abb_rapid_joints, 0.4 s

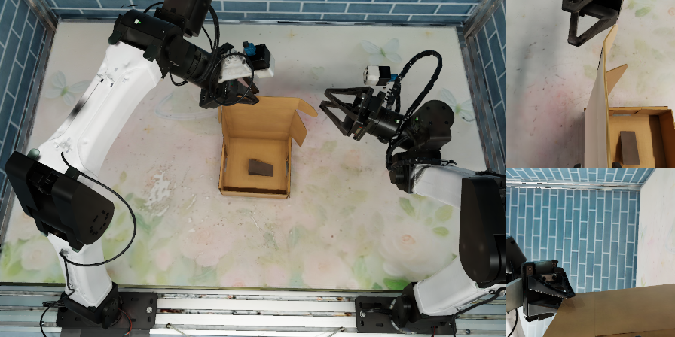R joints 4 101 40 67 -62 91, 388 -134 204, 41 91 5, 6 2 -100, 45. L joints -24 117 119 -68 42 61, 373 16 242, 0 -74 -68, -100 3 -3, 17. Camera 0 9 839, 36 0 -93, 2 -100 0
T_ROB_R: MoveAbsJ [3.6,101.2,40.2,66.6,-62.1,91.2], vmax, fine, tool0;
T_ROB_R: g_MoveTo 45.4;
T_ROB_L: MoveAbsJ [-24.1,116.6,119.0,-67.8,42.3,61.3], vmax, fine, tool0;
T_ROB_L: g_MoveTo 17.4;

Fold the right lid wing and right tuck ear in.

T_ROB_R: MoveAbsJ [10.5,100.4,38.4,68.0,-49.0,90.6], vmax, fine, tool0;
T_ROB_R: g_MoveTo 44.8;
T_ROB_L: MoveAbsJ [-24.5,113.8,114.9,-64.6,41.4,61.4], vmax, fine, tool0;
T_ROB_L: g_MoveTo 0.0;
